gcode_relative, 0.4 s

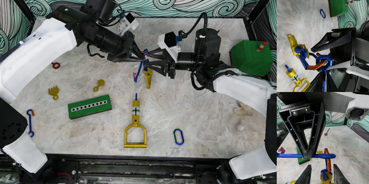R 351 -39 203, 15 97 -18, 99 -16 -1, 37. L 336 -8 231, -2 -77 -63, -24 -61 75, 6. Camera -2 -18 698, 42 3 -91, 2 -100 -2

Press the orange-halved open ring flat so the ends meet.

T1 G91 G1 X2.0 Y13.6 Z-2.2 A0.0 B0.0 C0.0 S37.4
T2 G91 G1 X0.0 Y0.0 Z0.0 A0.0 B0.0 C0.0 S0.0
